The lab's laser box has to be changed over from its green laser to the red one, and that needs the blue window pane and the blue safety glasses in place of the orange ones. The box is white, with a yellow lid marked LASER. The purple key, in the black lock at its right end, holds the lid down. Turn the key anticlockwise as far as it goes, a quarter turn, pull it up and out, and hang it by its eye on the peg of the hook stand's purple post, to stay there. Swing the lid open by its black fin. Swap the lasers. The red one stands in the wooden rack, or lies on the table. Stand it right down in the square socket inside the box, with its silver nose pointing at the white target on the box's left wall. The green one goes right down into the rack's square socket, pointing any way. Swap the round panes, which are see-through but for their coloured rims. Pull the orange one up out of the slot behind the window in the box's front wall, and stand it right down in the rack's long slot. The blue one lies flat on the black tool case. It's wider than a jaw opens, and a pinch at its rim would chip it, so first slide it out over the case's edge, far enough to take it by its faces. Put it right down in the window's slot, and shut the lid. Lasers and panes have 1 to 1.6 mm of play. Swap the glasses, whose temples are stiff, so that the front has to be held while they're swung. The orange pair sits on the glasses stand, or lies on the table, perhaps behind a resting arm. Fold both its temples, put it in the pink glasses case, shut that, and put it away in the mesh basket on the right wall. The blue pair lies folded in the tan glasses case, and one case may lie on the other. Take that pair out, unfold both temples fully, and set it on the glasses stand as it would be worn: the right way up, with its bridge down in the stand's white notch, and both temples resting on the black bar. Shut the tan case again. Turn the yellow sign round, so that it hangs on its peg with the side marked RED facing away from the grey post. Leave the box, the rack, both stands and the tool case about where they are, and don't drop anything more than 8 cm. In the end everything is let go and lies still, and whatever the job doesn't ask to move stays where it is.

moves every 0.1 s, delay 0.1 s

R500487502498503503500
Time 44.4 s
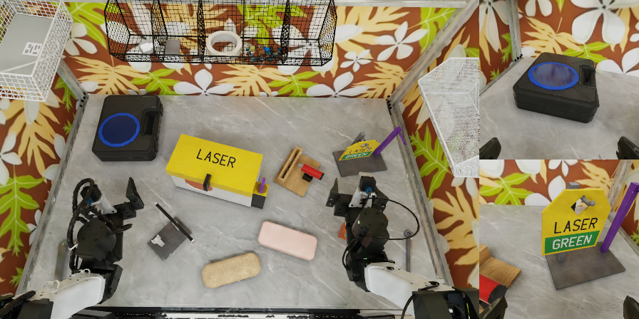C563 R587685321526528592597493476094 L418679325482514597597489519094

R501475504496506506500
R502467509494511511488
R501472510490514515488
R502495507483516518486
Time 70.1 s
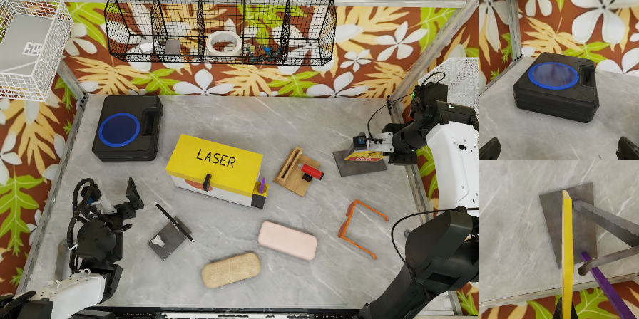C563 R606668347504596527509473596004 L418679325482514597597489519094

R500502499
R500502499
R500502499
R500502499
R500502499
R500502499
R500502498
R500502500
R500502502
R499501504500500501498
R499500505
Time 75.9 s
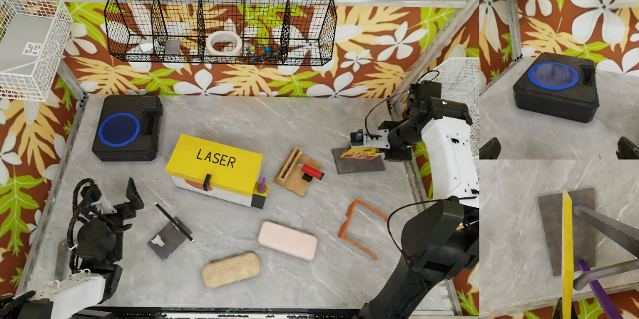C563 R605673351501597525512475596004 L418679325482514597597489519094

R499488486501505500498
R499488487501503500498
R499491488
R499493488
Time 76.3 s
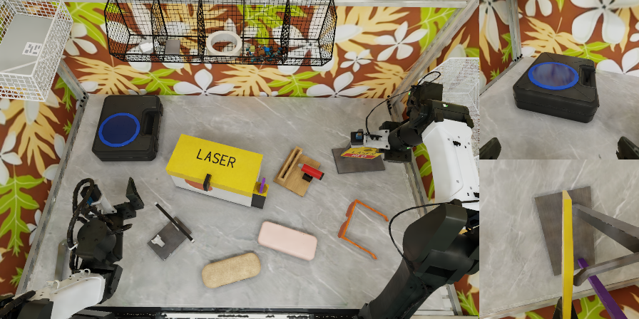C563 R606671350501596528515472595004 L418679325482514597597489519094

R499493488
R499493488
R499493488
R499493488
R499493488
R499494489
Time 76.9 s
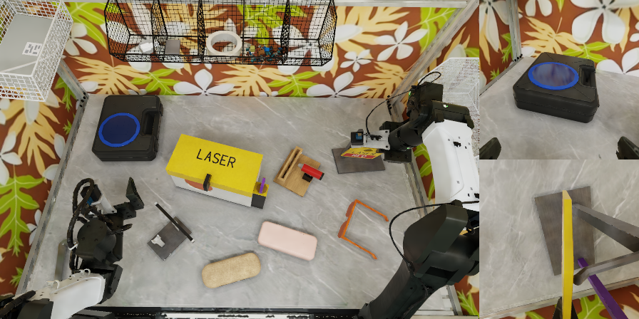C563 R605671350502596528515472595004 L418679325482514597597489519094

R500496491
R500500493
R500503494
R500503495497501500498
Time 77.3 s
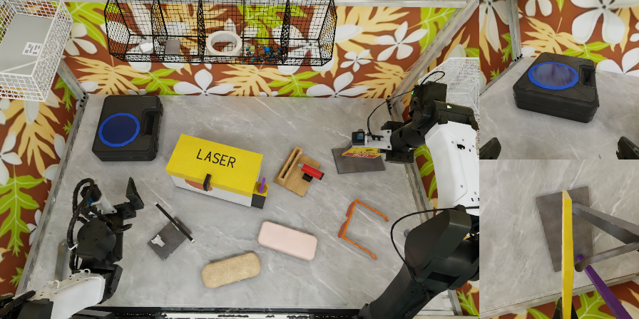C563 R605669349502596529515471594004 L418679325482514597597489519094

R501503495
R501502495
R501502496
R501502496
R501502496
R501502496
R501502496
R501502497
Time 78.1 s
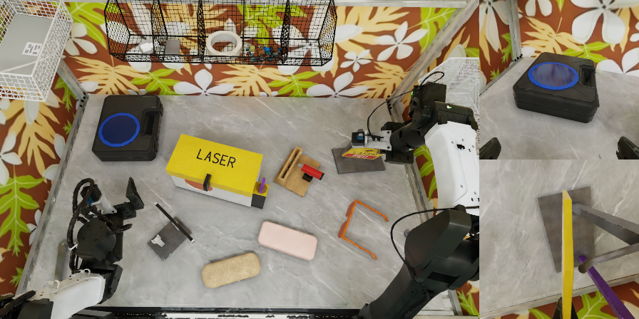C563 R605669348502596528516472595004 L418679325482514597597489519094

R501502497
R501502497
R501502497
R501502497
R501502497
R501502498
R501502498
R501502499
hold
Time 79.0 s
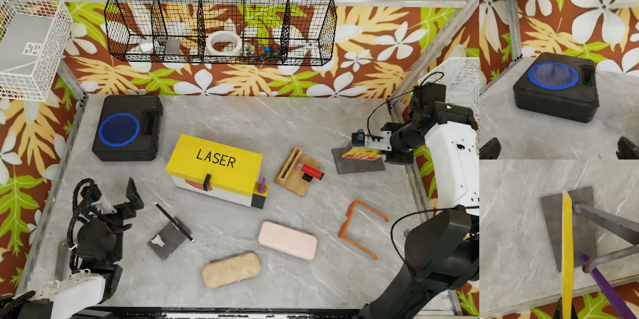C563 R605669348502596528516473595004 L418679325482514597597489519094

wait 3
R500501501
R500501503
R500501505
R499501507
R499502509
R498505509
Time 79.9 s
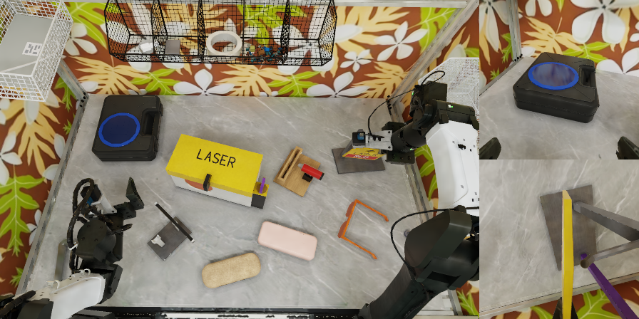C563 R605668348502596528516472595004 L418679325482514597597489519094

R498507509
R497508510
R497508510
R497507510
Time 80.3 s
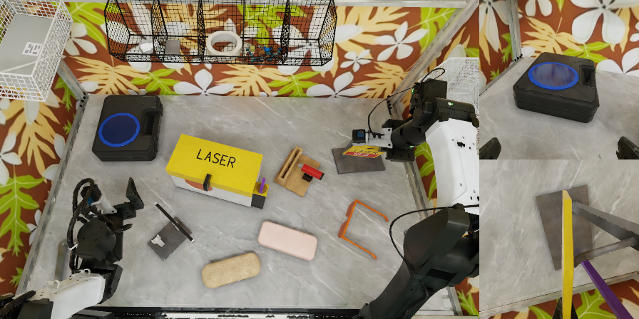C563 R605668349503596528517472595004 L418679325482514597597489519094

R497507511
R497506511
R498506510
R499506508
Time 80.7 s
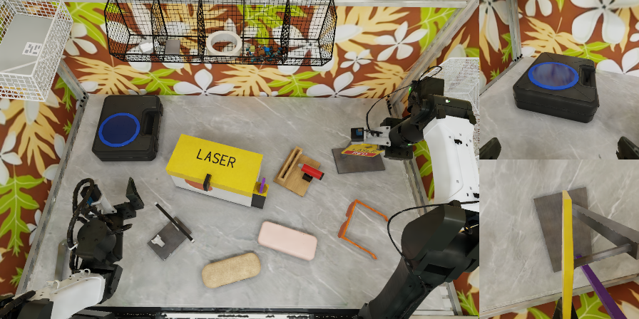C563 R605668350502596527516473595004 L418679325482514597597489519094

R499506507
R499506507
R499506507
R499506507
R499506507
R499505506
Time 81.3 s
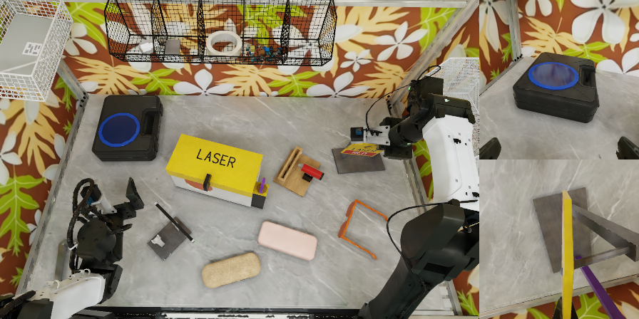C563 R605669351502596527517473595004 L418679325482514597597489519094

R499504505
R500502503
R501501502
hold
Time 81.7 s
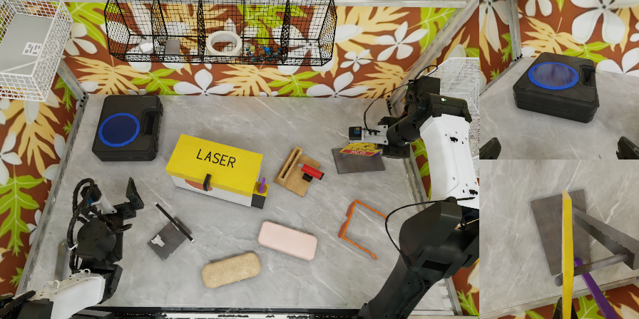C563 R604670352502596527516473595004 L418679325482514597597489519094

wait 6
R500502502
R500503504
R500504506
R500504506
R500504506
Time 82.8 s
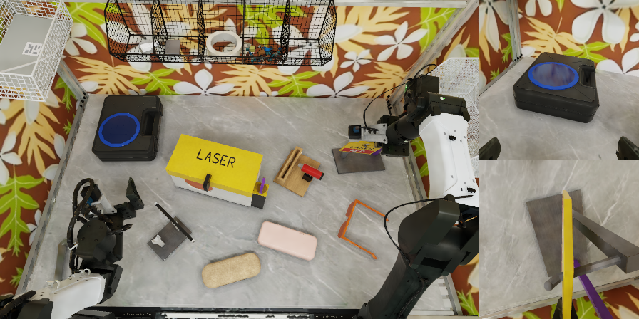C563 R604670354502596527516473595004 L418679325482514597597489519094

R500504506
R501506505
R501507503
R502509500
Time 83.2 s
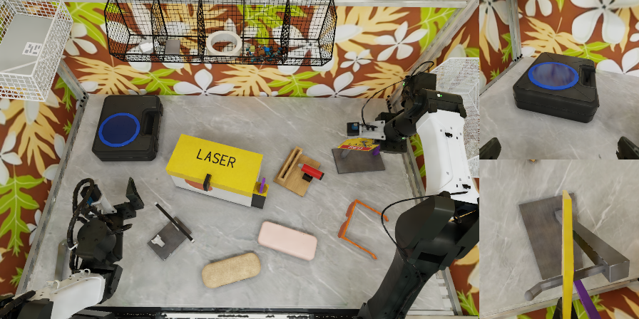C563 R604670356501596528515472595004 L418679325482514597597489519094

R502510500
R502510500
R502510500
R502510500
R502510500
R502510500
R503508500
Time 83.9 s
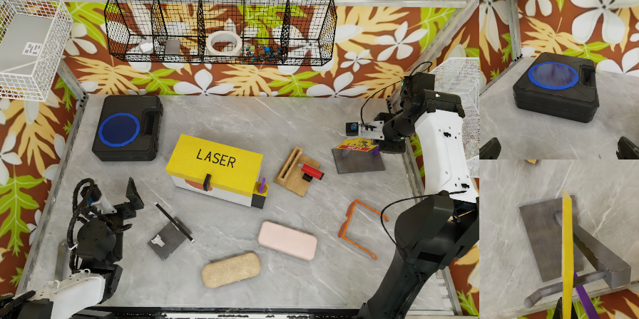C563 R603671356501596528516473595004 L418679325482514597597489519094

R504507499
R504507499
R504507499
R505506499
R505505499
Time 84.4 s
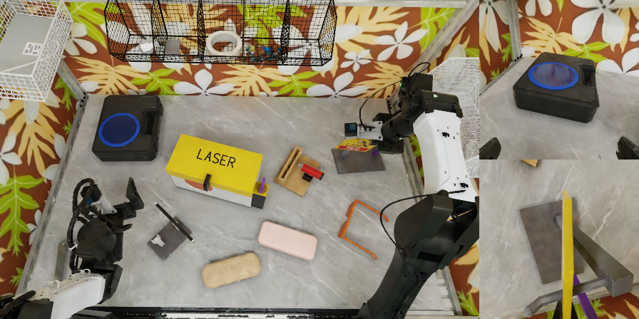C563 R602672356500596528515473595004 L418679325482514597597489519094

R504505499
R504505499
R504505499
R505505499
R504505499
R504505499
R504505499
R504505499
R504505499
R503504500
R501501500500500500498
R500500500
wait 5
R500500500500500500528
R500500500500500500528
R499500499500500500519
R498497497
R498496497
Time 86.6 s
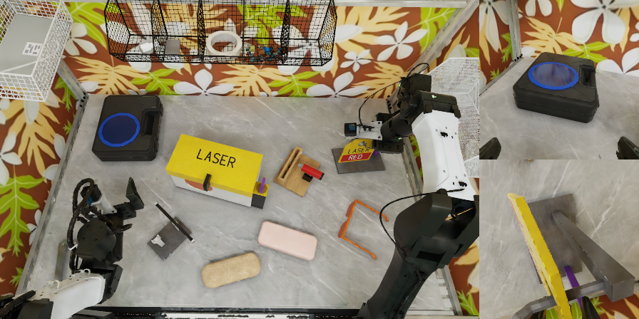C563 R603673357502596528515472595030 L418679325482514597597489519094

R498494497
R497489496
R497485495
R498480494
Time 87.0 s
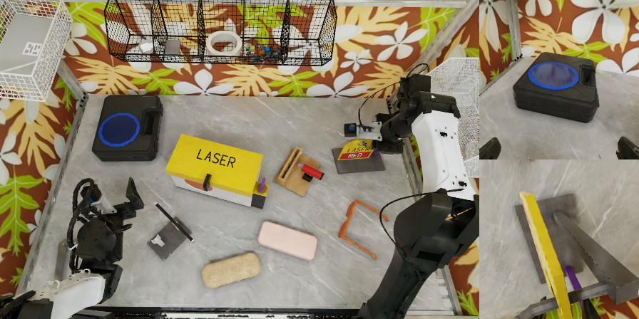C563 R604673357502596528515472595030 L418679325482514597597489519094

R498475494
R498472493
R498470491
R498471489
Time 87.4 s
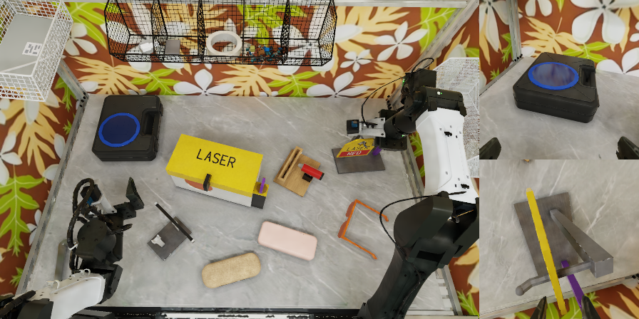C563 R604666358503595530515470594030 L418679325482514597597489519094

R498472487497499502500
R497480487497499502500
R497488487496499502500
R496494487496499502500
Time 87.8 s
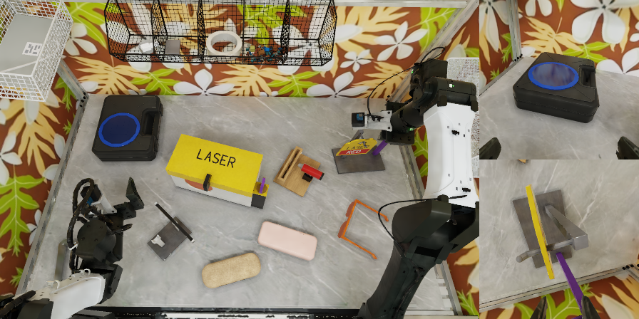C563 R604661357503595530516469594030 L418679325482514597597489519094

R497493491498499502500
R497492493
R497492494
R497492494
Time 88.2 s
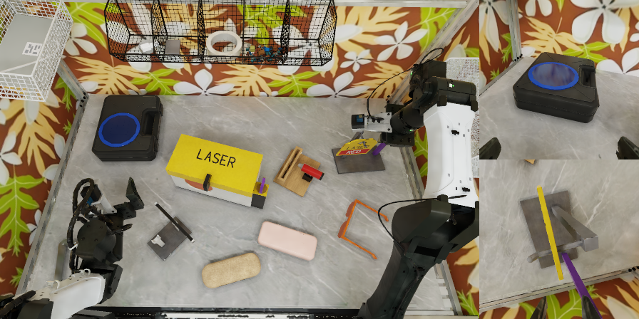C563 R604661356503596528516472595030 L418679325482514597597489519094

R497492494
R497492494
R497492494
R497492494
R497492494
R497492494
R498492494
R498492496
R498491498
R497491499
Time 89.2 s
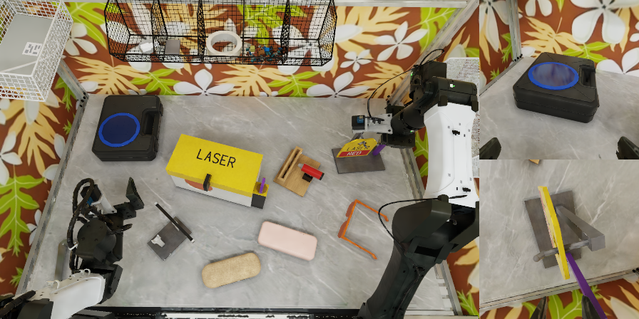C563 R604662355502596526516474595030 L418679325482514597597489519094

R497491500
R497492500
R497492500
R497492500
R497492500
R497492500
R497492500
R491486495503503504500 L507495500499505501500
R485480490504507506500 L515490501498509503500
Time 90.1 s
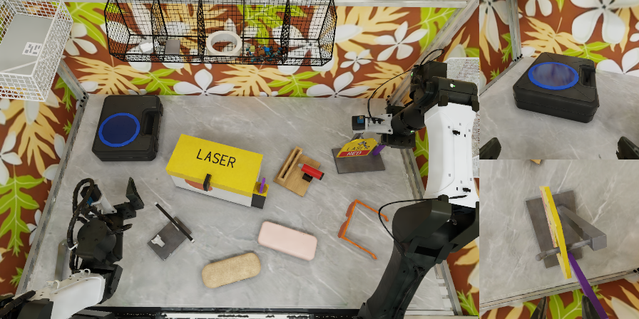C563 R604662354502597526516474595030 L418679325482514597598489519094

R477479482505513510500 L527482501497516505495
R471476478508517512500 L535478503496521507495
R466476478511520514500 L542480503493525508494
R463477483513521514500 L545486502490527509500
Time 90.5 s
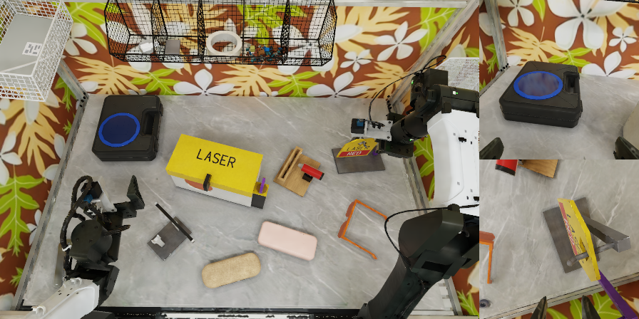C563 R600661345497597524530478593030 L424671325494511599599492506089

R463480487513522515500 L546491500489528510495
R465482489512523515500 L547493499488528510500
R465483489512523516500 L547494498489529510494
R465483487511523516500 L547492497490529509500
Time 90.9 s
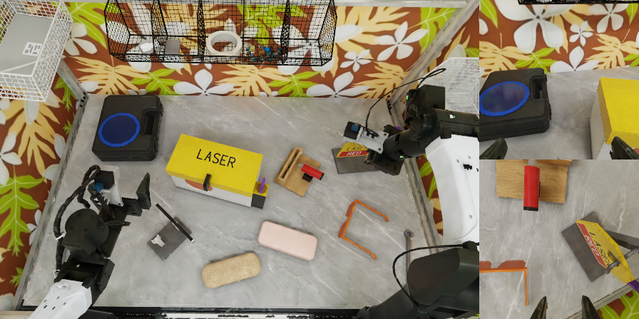C563 R590659335492595531552477582030 L437664326518518597598499482083

R465482486511523516500 L546491496491529509494
R465481486512524517500 L547491495492529509500
R466482486512524517500 L547493495492529509495
R466483486511524517500 L546495495492529509500
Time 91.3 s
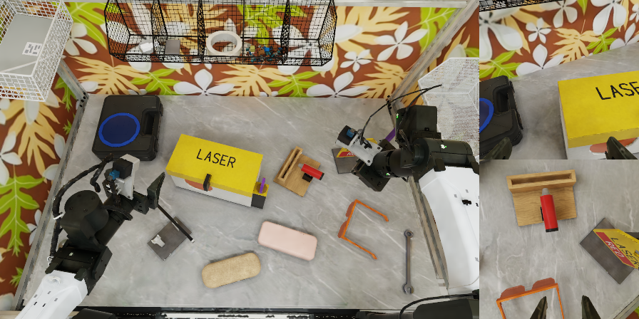C563 R581658325488591539571481567030 L450659327541526587590505456075

R467482488511524517500 L545496494492529509495
R467483488511524517500 L544496493493529508500
R471484489510524516500 L544497492494529508500
R475484490510523514500 L544499491494529508500
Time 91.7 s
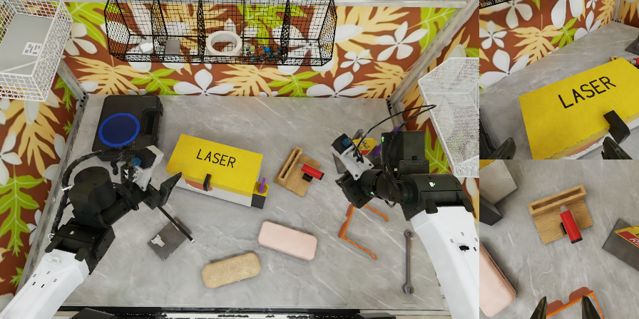C563 R569658314484586548587490548030 L464656327562536570573508432070

R481484494509521512500 L544500491494529508495
R484486497509519511500 L543500491494529508495
R490487501508515509500 L542501490494529508495
R492488503508512507500 L541503489493529508500
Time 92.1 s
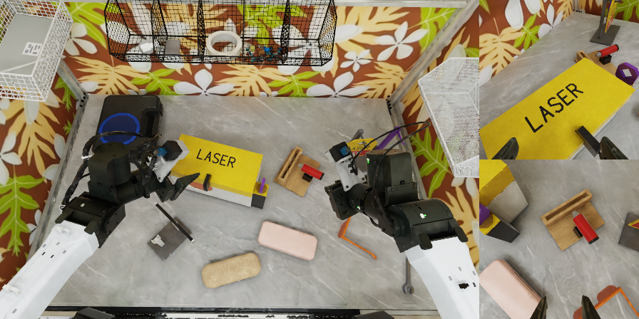C563 R563657309484583553594497534030 L475655327573544552554509416065

R496488506507508505500 L540506487493529508500
R497489507507505503500 L540508487493529507500
R498489507507503502500 L539510485492529507500
R498489507507502501500 L538511485492529507500
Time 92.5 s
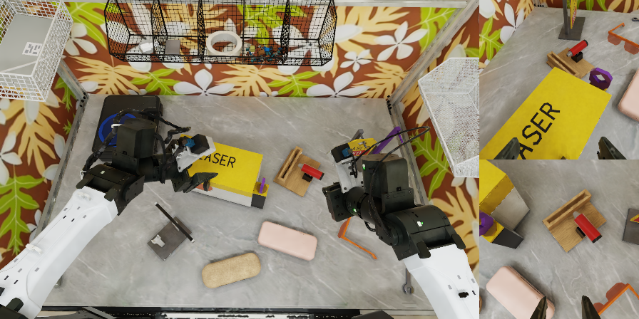C563 R561657308485582555596500527030 L488656328580552530530509405063

R498490506507501501500 L537512484492529507500
R497490506507501501500 L536513483491529507500
R497490506507501501500 L536515482491529507500
R497489506507500501500 L533515481490527507500
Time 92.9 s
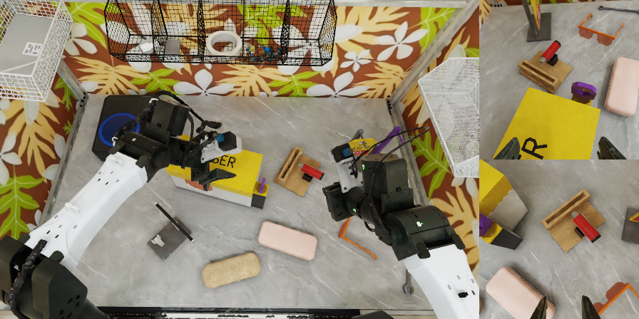C563 R562657308485582555597500526030 L503659329580560503500506400063

R497489506507500501500 L521513479491521505500
R497489506507500501500 L516513478491517505500
R497489506507500501500 L512512479491514504500
R497489506507500501500 L515510483492513503500
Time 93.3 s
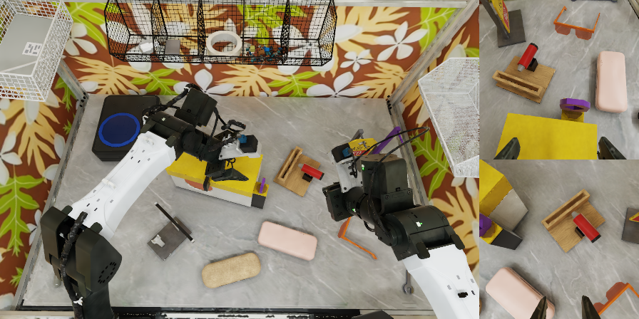C563 R561657308485582555597500526030 L509662327576564489484503401063

R497489506507500501500 L514511483492511502500
R498490505506500501500 L510511483492508501500
R499494504504500501500 L507510485493506500500
R500498502 L506508487494504499500
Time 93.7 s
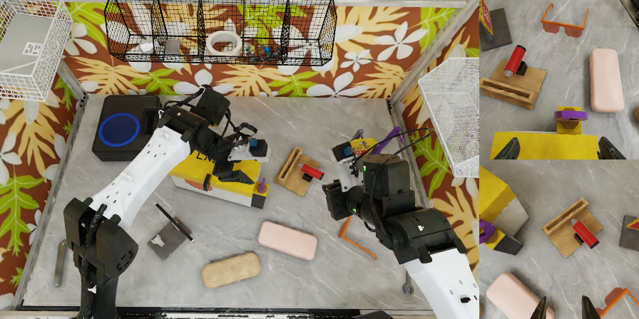C563 R561655309485579559596499526030 L513665325573566482476500403063

L507509488494503499500
L508511489494503499500
L508512489494503499500
L506510490494502499500
